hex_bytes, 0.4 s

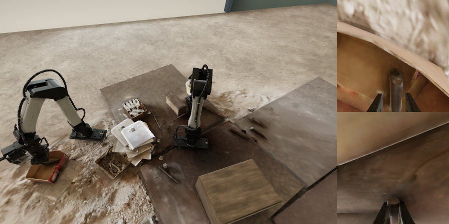R 161 870 780, -13 99 -10, 59 0 -81, 14. L -672 875 399, -12 99 -4, -38 0 93, 28. Camera 887, 0 75 66, 100 0 0

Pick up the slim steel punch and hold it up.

77B85548E8F1964728FFF8827FA52980E814803A41
